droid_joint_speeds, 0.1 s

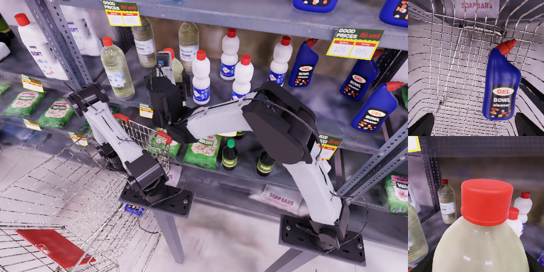R joints 74 126 86 41 60 -2, 294 269 223, 97 25 0, 25 -97 2, 79. L joints 58 162 67 9 5 61, 186 496 -285, 11 1 -99, -5 -100 -1, 91. Camera -249 22 672, 60 16 -79, 26 -97 0

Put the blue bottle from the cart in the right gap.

[0.00, 0.00, 0.00, 0.00, 0.00, 0.00, 0.58, -0.04, 0.10, 0.00, 0.16, -0.09, -0.01, 0.00]
